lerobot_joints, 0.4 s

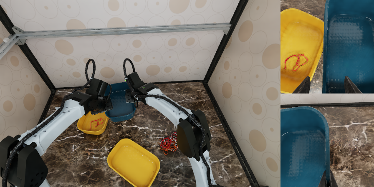R joints 33 124 112 -39 8 25, 496 -19 169, 60 21 -77, 14 -98 -16, 4. L joints -26 104 91 -45 -9 -35, 427 126 183, 53 -8 -84, 15 -97 19, 53. Camera -42 -36 808, 65 -3 -76, -6 -100 -1
{"right_j1.pos": 32.8, "right_j2.pos": 124.2, "right_j3.pos": 112.3, "right_j4.pos": -39.4, "right_j5.pos": 8.1, "right_j6.pos": 24.5, "right_grip.pos": 5, "left_j1.pos": -26.4, "left_j2.pos": 103.8, "left_j3.pos": 90.8, "left_j4.pos": -45.3, "left_j5.pos": -9.2, "left_j6.pos": -35.2, "left_grip.pos": 57}

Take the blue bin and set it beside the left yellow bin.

{"right_j1.pos": 32.8, "right_j2.pos": 124.2, "right_j3.pos": 112.3, "right_j4.pos": -39.4, "right_j5.pos": 8.1, "right_j6.pos": 24.5, "right_grip.pos": 0, "left_j1.pos": -25.2, "left_j2.pos": 106.7, "left_j3.pos": 88.5, "left_j4.pos": -38.5, "left_j5.pos": -8.4, "left_j6.pos": -33.9, "left_grip.pos": 56}
